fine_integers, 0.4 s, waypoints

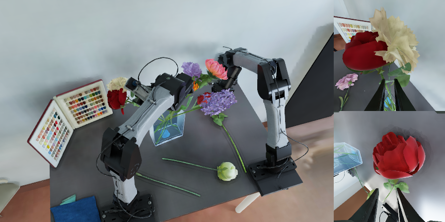R 355 -195 72, -29 48 -83, 25 -80 -55, 38. L 301 179 300, 65 57 -51, 74 -63 25, 20. Camera -248 223 1001, 55 -16 -82, -28 -96 0
35539,-19451,7195,-25315,-4411,2804,3762,30141,17943,29974,-22416,-12362,-14282,2017

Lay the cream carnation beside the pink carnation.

36692,-20250,10345,-25429,-4718,1899,3706,30125,17949,29964,-22416,-12363,-14281,1990
